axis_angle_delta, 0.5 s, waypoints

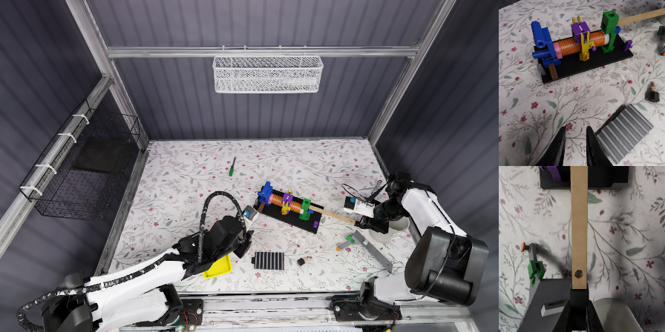R 241 -343 92, 11 24 -97, 91 -41 0, 16. L 205 58 138, 58 -54 -62, -70 -72 -3, 21. Camera -123 62 872, 63 -1 -78, -2 -100 0

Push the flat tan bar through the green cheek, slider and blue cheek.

right position: 0.8 1.2 0.0; rotation: 0.70 -0.58 -0.41 0.7; gripper: 0.0
left position: 0.0 0.0 0.0; rotation: 0.37 -0.92 -0.14 0.2; gripper: 2.1
